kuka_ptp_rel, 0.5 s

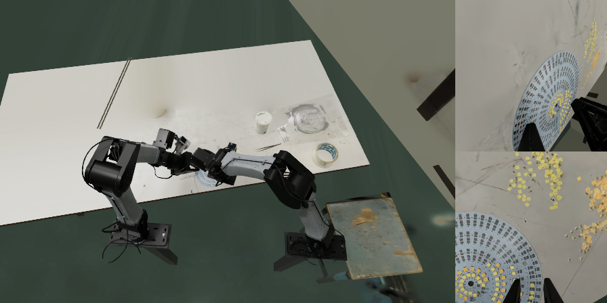R joints 61 123 85 -48 21 77, 250 21 18, 35 -11 -93, -29 -96 1, 24. L joints -12 100 37 -8 43 -25, 270 139 14, 11 -71 -70, 5 -70 72, 0. Camera -182 4 1000, 48 1 -88, 6 -100 2

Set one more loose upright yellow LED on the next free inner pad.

R: PTP_REL {A1 -0.32, A2 -7.00, A3 -1.54, A4 1.90, A5 -0.48, A6 -4.59}
R: GRIP(25.1)
L: GRIP(0.2)
